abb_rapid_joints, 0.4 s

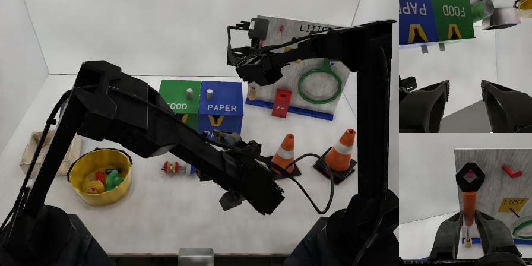R joints 23 27 12 -110 42 129, 585 -178 216, 92 -27 -29, -28 -96 0, 20. L joints -84 32 15 67 98 46, 234 -18 203, 86 49 -16, -47 87 15, 43. Camera -257 -6 697, 72 1 -70, 1 -100 0
T_ROB_R: MoveAbsJ [22.8,26.7,11.6,-110.2,42.2,129.1], vmax, fine, tool0;
T_ROB_R: g_MoveTo 20.0;
T_ROB_L: MoveAbsJ [-83.7,31.9,15.1,66.6,98.3,46.0], vmax, fine, tool0;
T_ROB_L: g_MoveTo 42.6;

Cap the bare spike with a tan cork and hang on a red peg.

T_ROB_R: MoveAbsJ [22.1,28.1,9.1,-109.2,41.9,127.8], vmax, fine, tool0;
T_ROB_R: g_MoveTo 0.0;
T_ROB_L: g_MoveTo 43.6;
